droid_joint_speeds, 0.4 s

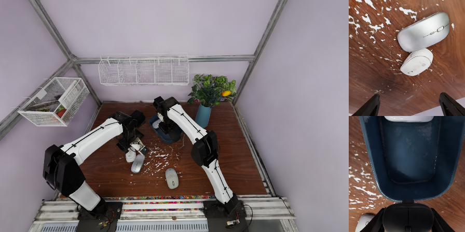R joints 36 135 138 -89 5 -1, 386 -38 136, 12 -3 -99, 60 -79 10, 56. L joints -29 100 85 -76 -10 98, 290 176 127, 5 15 -99, -79 61 5, 82. Camera -46 -59 798, 63 0 -78, -1 -100 0

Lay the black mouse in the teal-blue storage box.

[0.07, 0.12, 0.11, 0.09, 0.20, -0.60, 0.60, 0.29, 0.17, 0.12, -0.04, 0.14, -0.40, 0.06]
